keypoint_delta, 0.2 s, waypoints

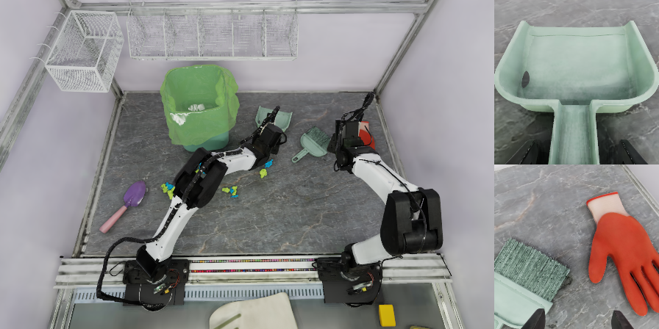R 350 814 534, 31 68 66, 91 -1 -41, 50. L 93 914 622, 20 60 77, 97 0 -25, 58. Camera 935, 1 88 48, 100 -1 0

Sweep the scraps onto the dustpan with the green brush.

R501500500495500501503500498 L496467488505499500496500502
